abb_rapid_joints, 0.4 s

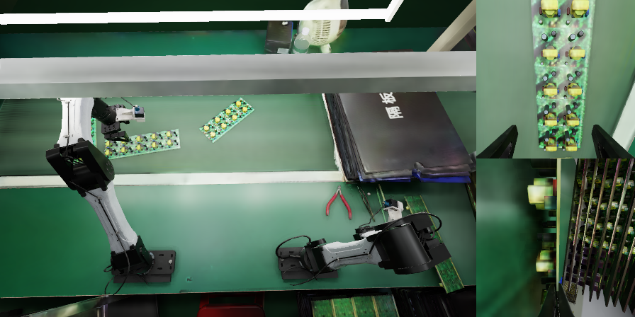R joints -77 104 15 68 6 -89, 71 -638 47, 12 -93 -36, 6 -35 93, 3. L joints 16 138 133 -86 10 96, 450 367 97, 2 -17 -99, -99 -16 0, 77. Camera 0 -38 859, 40 -1 -92, -2 -100 0
T_ROB_R: MoveAbsJ [-76.6,103.5,14.9,67.6,6.0,-88.7], vmax, fine, tool0;
T_ROB_R: g_MoveTo 3.1;
T_ROB_L: MoveAbsJ [15.9,138.0,133.1,-86.5,10.0,96.4], vmax, fine, tool0;
T_ROB_L: g_MoveTo 77.4;

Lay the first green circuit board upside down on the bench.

T_ROB_R: MoveAbsJ [-76.5,103.5,14.9,67.6,6.2,-88.5], vmax, fine, tool0;
T_ROB_R: g_MoveTo 0.0;
T_ROB_L: MoveAbsJ [15.9,138.2,133.4,-87.4,9.8,96.7], vmax, fine, tool0;
T_ROB_L: g_MoveTo 78.1;
